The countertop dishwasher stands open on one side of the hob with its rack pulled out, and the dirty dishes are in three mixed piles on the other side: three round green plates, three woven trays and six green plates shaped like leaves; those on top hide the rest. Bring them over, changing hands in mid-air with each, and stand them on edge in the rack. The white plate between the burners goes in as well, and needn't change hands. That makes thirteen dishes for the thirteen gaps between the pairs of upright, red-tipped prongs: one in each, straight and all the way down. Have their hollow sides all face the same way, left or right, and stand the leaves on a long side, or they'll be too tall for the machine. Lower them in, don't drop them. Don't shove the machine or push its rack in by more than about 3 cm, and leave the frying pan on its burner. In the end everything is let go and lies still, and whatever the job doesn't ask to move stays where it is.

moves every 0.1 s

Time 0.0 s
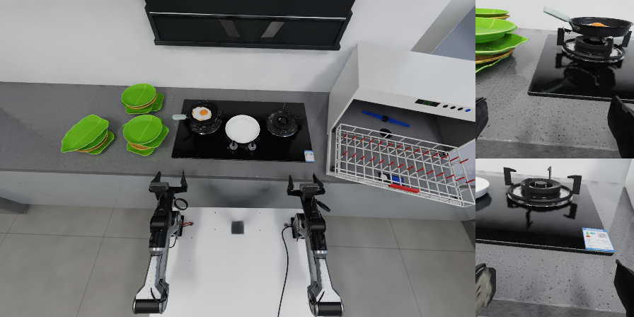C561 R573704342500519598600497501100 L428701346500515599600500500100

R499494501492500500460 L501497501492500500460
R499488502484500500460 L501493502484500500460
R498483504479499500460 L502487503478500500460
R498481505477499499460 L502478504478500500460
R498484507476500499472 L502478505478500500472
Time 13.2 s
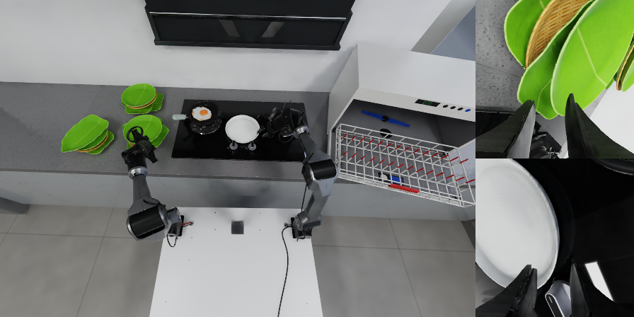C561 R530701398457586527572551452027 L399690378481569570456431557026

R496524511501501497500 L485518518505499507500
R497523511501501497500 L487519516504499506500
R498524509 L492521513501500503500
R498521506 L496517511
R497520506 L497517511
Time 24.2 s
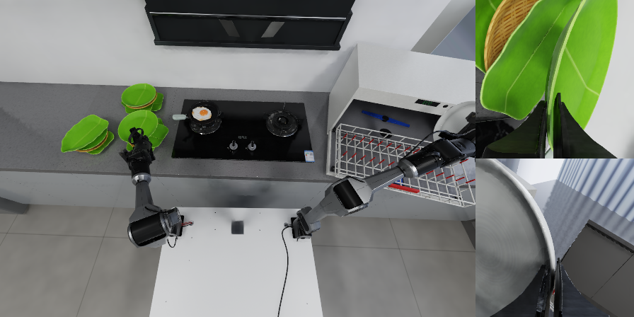C561 R690623332593522529535465413003 L397683380471552580468416543006

R505479496502502491498
R505482497502501492498
R504485498502501493498
R504487499502501494498
R504490500502501495498
R504492501501501495498
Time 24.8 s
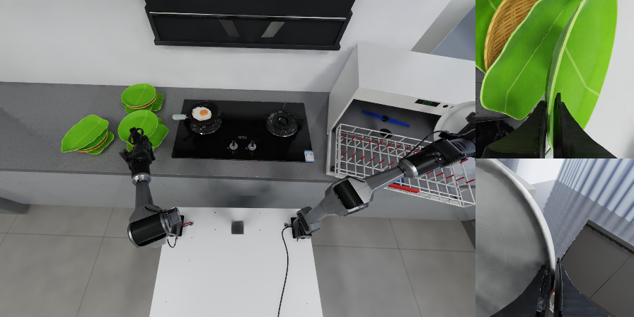C561 R691624332593522528535465413003 L397683380471552580468416543006

R504492501502501495498
R504490500502501495498
R504488499502501495498
R504486499502501494498
R504486499502501494498
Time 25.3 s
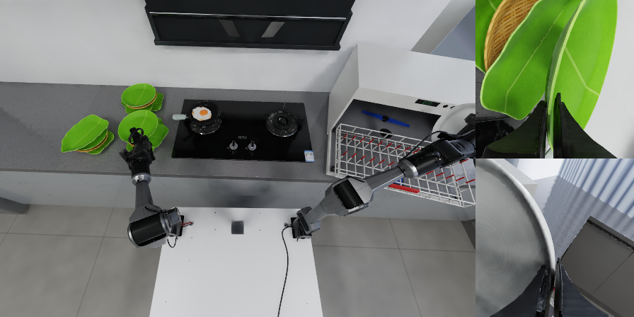C561 R691626332593524528535465413003 L397683380471552580468416543006

R504485499502501493498
R504484499502501493498
R503484499502501493498
R503484500502501493498
R503485500502500493498
R504484499502501493498
R504485499502501493498
R503484500502501493498
R512476493503502488498 L512492506501505502495
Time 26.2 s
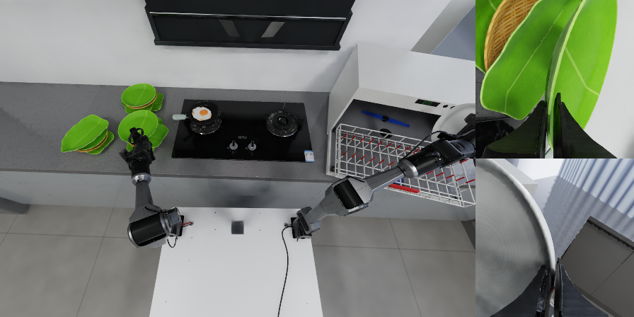C561 R691626332593524528535465413003 L397683380471552580468416543006

R521467487503504484498 L523484513503509504495
R528460482503506480498 L533479517504513505495
R530455479503507477498 L537478517504515506495
R532465480501506480498 L539481515503515506495
R534476481499506483498 L540483514502516506495
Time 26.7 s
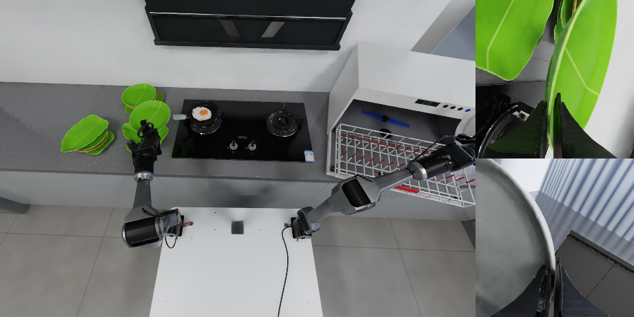C561 R702621327597512523525461411003 L411676387484547587481412544006

R535486482498506486498 L542486513501516506495
R535490484498505488498 L543490512500517506495
R530495486498505490498 L545495510499517505495
R524499488498504492498 L545499508498517506495
R520501489498503493498 L546500507498516505495
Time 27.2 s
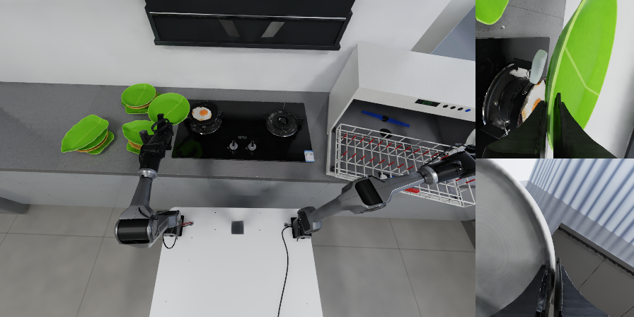C561 R716631322598514517521457412003 L429671391501545589498411545006

R519501490498503494498 L546501505498516505495
R519496491498502493498 L545502503498516506495
R518490493499502492498 L545502502498516506495
R516480493500501490498 L545502500498517506495
R514473494502501489498 L546502498499517506495
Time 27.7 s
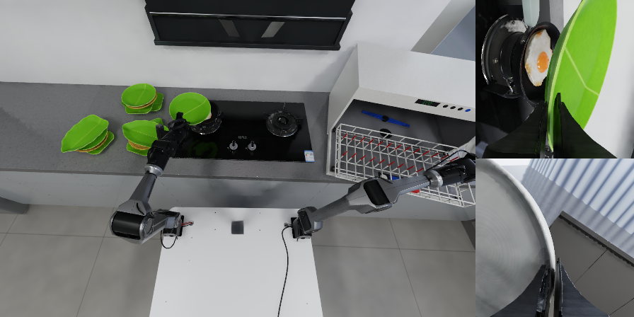C561 R725641320597518515522454414003 L448672391519547586514412545006

R510473495500501489498 L546501496499516506495
R507477496498501490498 L546500494500516505495
R505481497496502491498 L545498492500515505495
R504482498495502491498 L544496491501515505495
R500483500494502491498 L530497493501510503495
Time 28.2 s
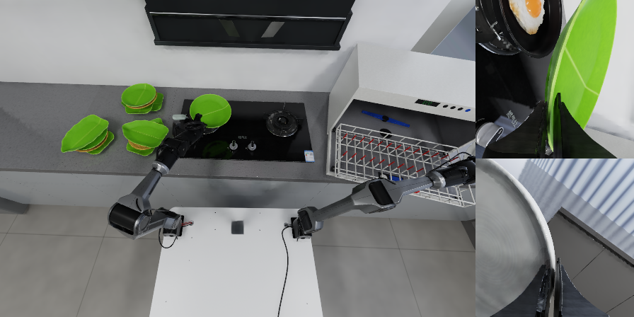C561 R730646320597521513521450416003 L467671389535548581528413540006

R496483503494501492498 L514499496500505502495
R494484505494501492498 L504500498
R494486507494501492498 L501499499
R497487506493501493498 L501499498
R500486506492500494498 L501499498
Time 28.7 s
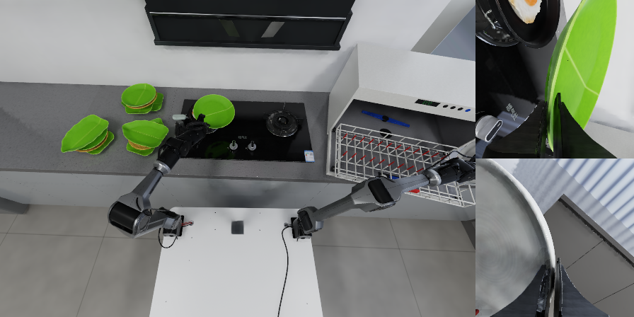C561 R731654322596526509523443421003 L469671388536548580529413539006

R502487506493500495498 L501500498
R503492505492500497498
R502492504493500497498
R501488503494500496498
R500483502495500495498
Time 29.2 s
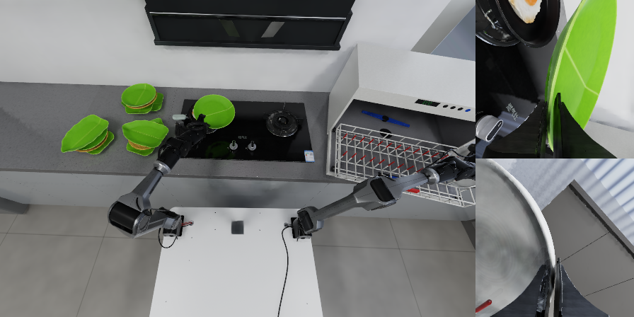C561 R733663324594535506528438426003 L469671388536548580530413539006

R498477501497499493498
R498477501497499493498
R498477501497499493498
R499480502497499494498
R499483502497499495498 L500498500
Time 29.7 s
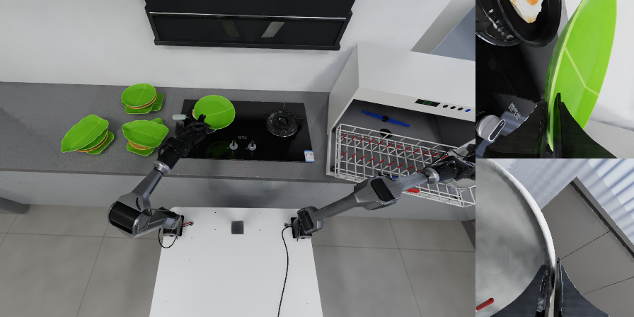C561 R733664324593536505529437428003 L470672388536549579531413539006

R500485502496499496498 L500498500
R500488502496499496498
R500487502497499496498
R499487502497499496498
R499487502497499496498
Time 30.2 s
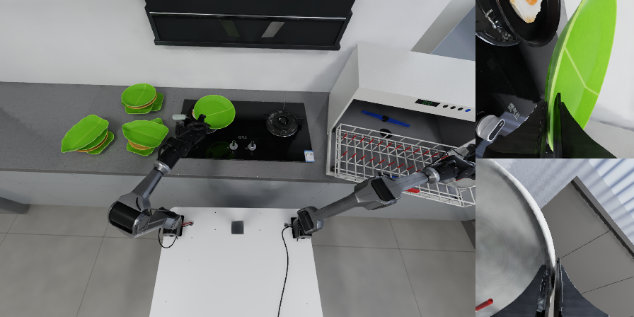C561 R733664324593537505529436428003 L470671388536549580531413539006

R499487502497499495498
R499487502498499495498
R499487502498499495498
R499487502497499495498
R499487502497499495498
R499487502497499495498
R499487502497499495498
R499487502497499495498
R499489502498499496498
R499490501499500497498
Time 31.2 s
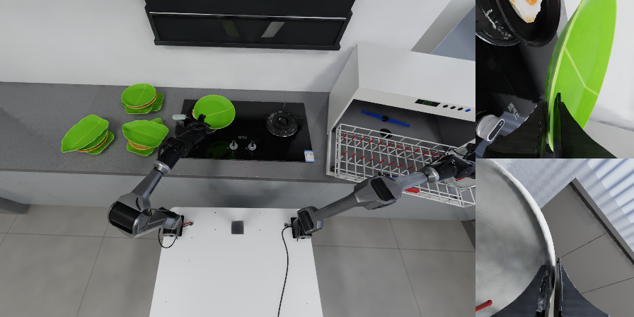C561 R733664324593536505529434430003 L470671388536549580531413539006

R499490500
R499491500
R499491499
R499491499
R499491499
R499491499
R499491499
R499492499
R499492499
R499492499
R500493499
R499492499
R499492499
R499492499
R499492499
R499492499
R500493499
R500493499
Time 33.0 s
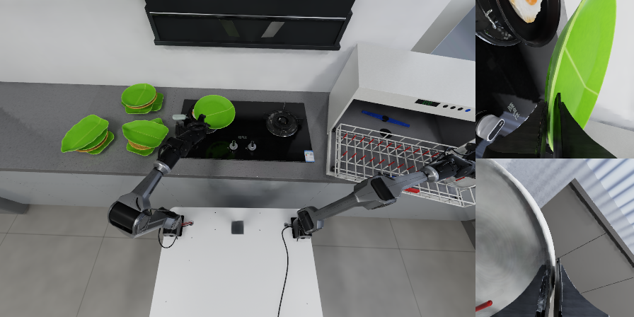C561 R733664325593536504529433431003 L470671388536549580531413539006

R500493499501500498528
R500493499501500498528
R500493499501500498519
R500494499
R500494498
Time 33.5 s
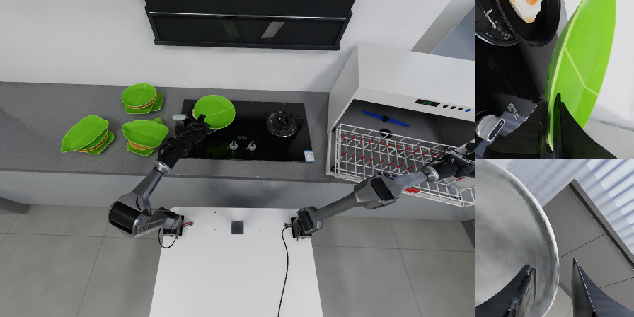C561 R733663325593535504528433431029 L470671388536549580531413539006

R500494498
R500494498
R500493498
R501492496
R492490496
R483490496
R474490496
R470487496
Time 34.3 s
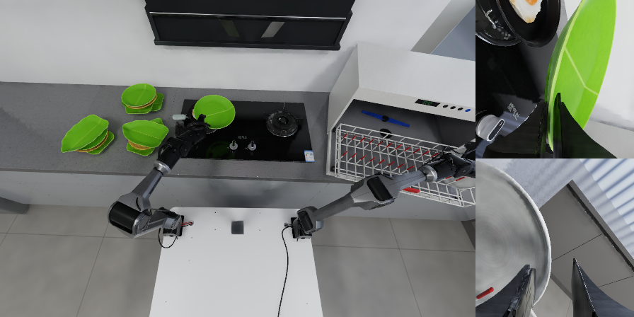C561 R727659324594534504528433431029 L470671388536549580531413539006

R466490502502499500511
R463493508504498502511
R463497515505497505506
R464501519506497506500
R464506522507497509500
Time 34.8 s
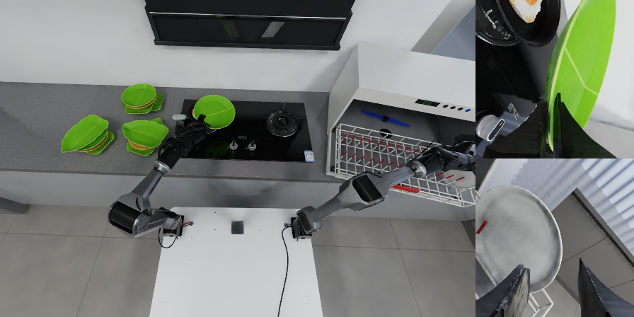C561 R712652330593535510531437429040 L470671388536549580531413539006

R465511523507497511500
R466515523507496512500
R467517524507495512500
R467518525506495512500
R467519526506495513500
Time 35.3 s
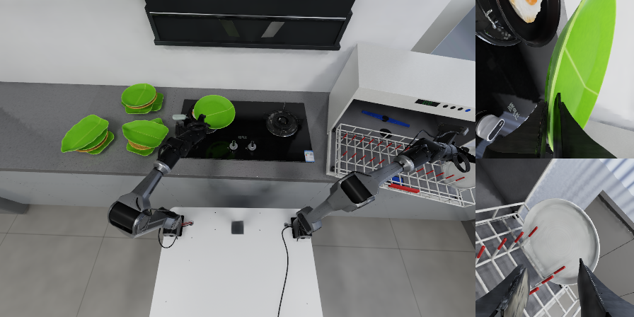C561 R696651340588542521542448426040 L470671388536549580531413539006

R467520526506495513500
R468521526506495514500
R468522526505494514500
R468523526505494514500
R467524526504493515500
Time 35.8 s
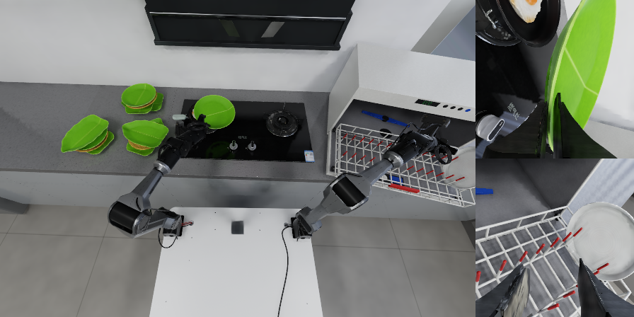C561 R681652351580550533554460426040 L470671388536549580531413539006

R467525527504493515500
R467526527503493515500
R466526527503493515500
R466526526503493516500
R466526526502492516500
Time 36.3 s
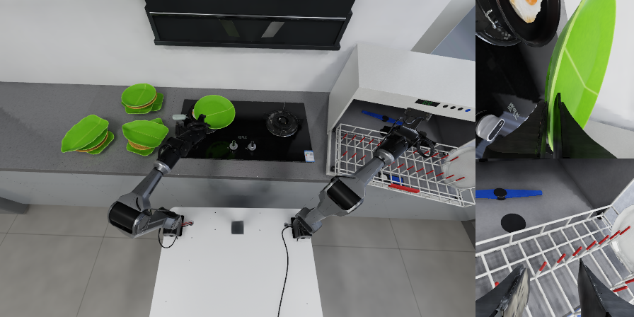C561 R666654362569557545567474430040 L470671388536549580531413539006

R465526526502492516500
R464526526501492516500
R463527525501492516500
R463527525501491516500
R462527525500491517500
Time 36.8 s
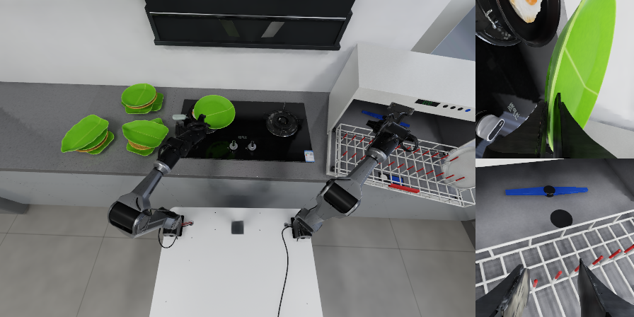C561 R650656371555562555577487438040 L470671388536549580531413539006

R462526525500491517500
R461526524499491517500
R460526523499490517500
R459526522499490517500
R458526522498490518500
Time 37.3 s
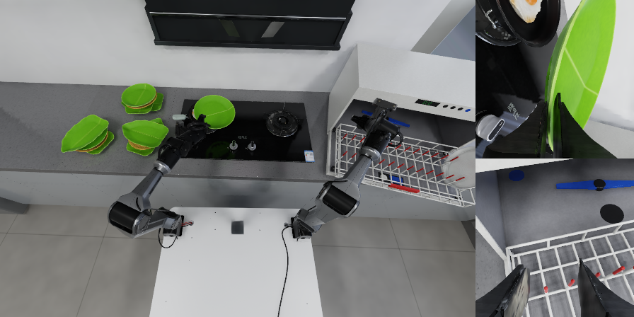C561 R634658379538566564586500448040 L470671388536549580531413539006

R457525522498490518500
R456525521497490518500
R455524520497489518500
R455524519497489518500
R454523518497489518500
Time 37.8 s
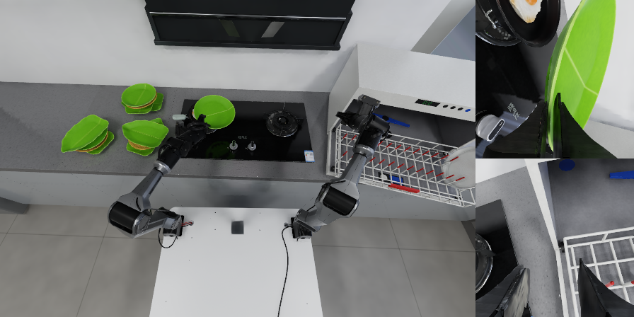C561 R616660386519569570591515461040 L470671388536549580531413539006

R453523517496489518500
R452522516495488518500
R451522515495488518500
R450522514495488519500
R450521514494488519500
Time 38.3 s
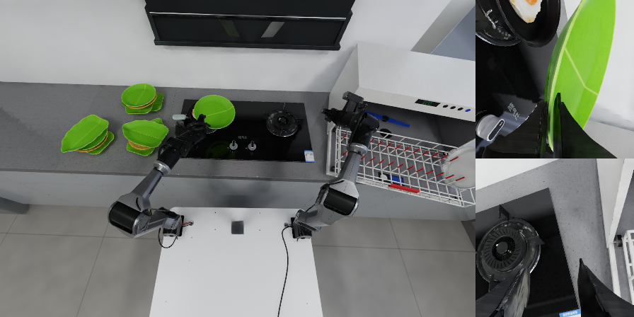C561 R599660391499569572592529474040 L470671388536549580531413539006

R449521513493488519500
R449521512493487519500
R449521512492487519500
R449520511492487519500
R448519510491487519500
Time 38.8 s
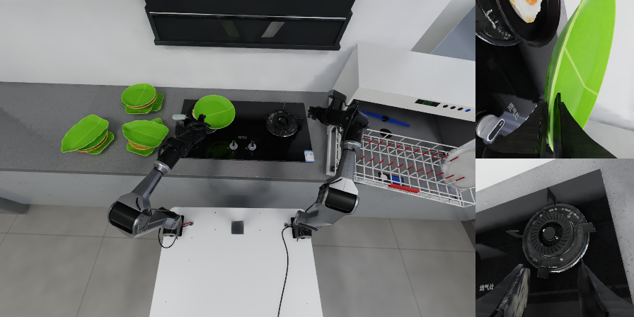C561 R580661394478568570590543487040 L470671388536549580531413539006

R447517509492487519500
R446515508491486520500
R445515507491486520500
R446514505490486520500
R445513504490486520500
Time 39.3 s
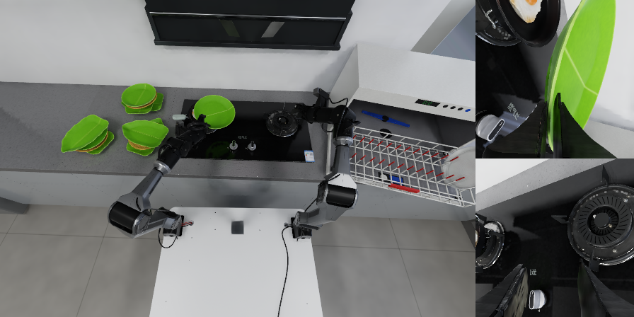C561 R562661396457564564582557498040 L470671388536549580531413539006

R445512503489486520500
R445511502489486520500
R444511500489486520500
R444510499488486520500
R444509499488486520500
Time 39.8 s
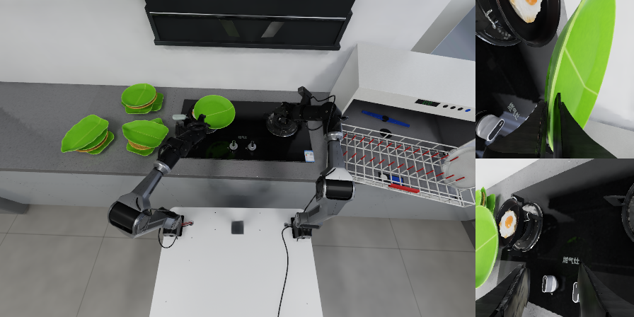C561 R543661397438558553571570505040 L470671388536549580531413539006

R445508499487486520500
R444507498487486521500
R445507497487486521500
R445507497486487520500
R446506497486487520500
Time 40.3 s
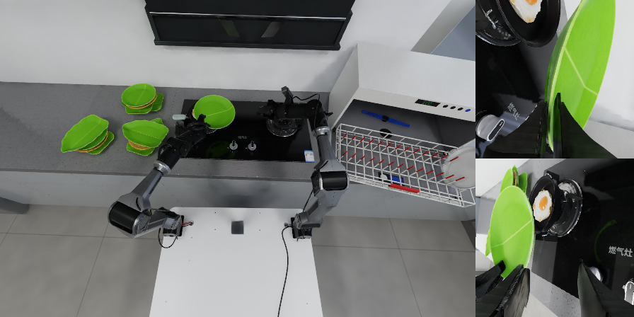C561 R524662397423550540556582506040 L470671388536549580531413539006

R446506498486489520500
R450506498486490519500
R461505498488491516500
R467505498489492513500
R470504498491493512500
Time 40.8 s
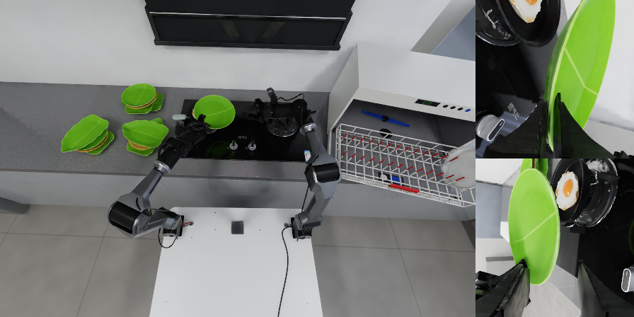C561 R509664398414542530545589503040 L470671388536549580531413539006

R473504498491494511500
R475504497491494511500
R478504496491494510500
R483503495492494509500
R487502495493495509500
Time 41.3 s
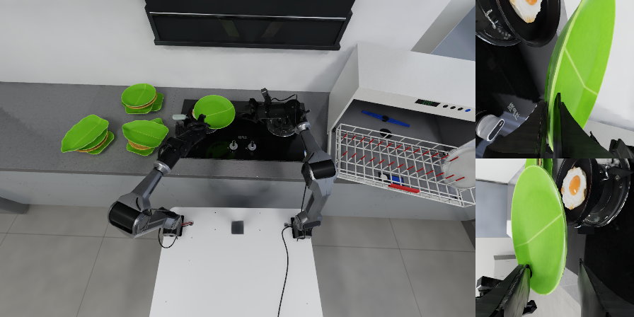C561 R503665399413540528542591501040 L470671388536549580531413539006

R490501495493495508500
R493503495493495507500
R495507495493495506500
R496509495492495505500
R496511494492495505500
R495511494492495505500
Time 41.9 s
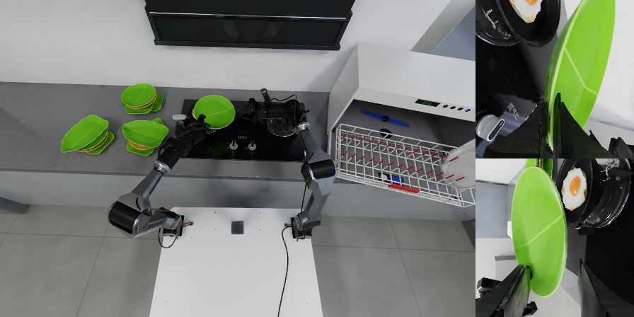C561 R503666400413539529541591501040 L470671388536549580531413539006

R495510494492495505500
R495509494493495505500
R495508494493495505500
R495508494493495506500
R495508494493495506500
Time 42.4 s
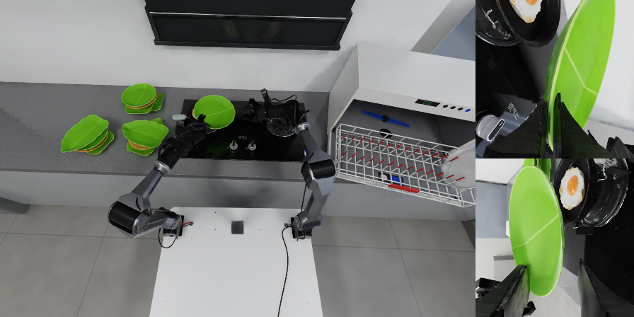C561 R503666400413540528542591500040 L470671388536549580531413539006

R495507494493495506500
R495506494493495506500
R494506494493495506500
R494506494493495506500
R495505494493495506500
R495505494493495506500
R494506494493495506500
R495505494493495506500
R495505494493495506500
R495506494493495506500
R495506494493495506500
R488512498491494508500
R483517501490493509500
R482517501490493510500
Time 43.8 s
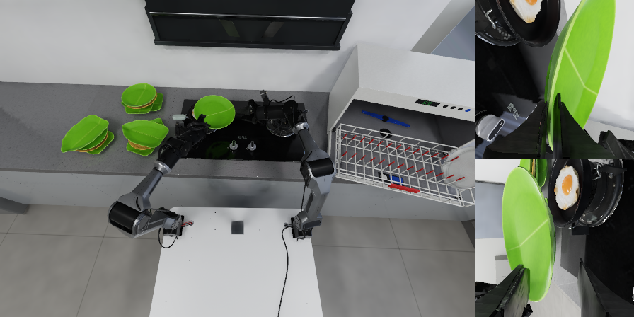C561 R502670401413541527541591497040 L470671388536549580531413539006

R482511498492493509500
R480504495494494509500
R483500494495494508500
R483500494495494508500
R484501494495494508500
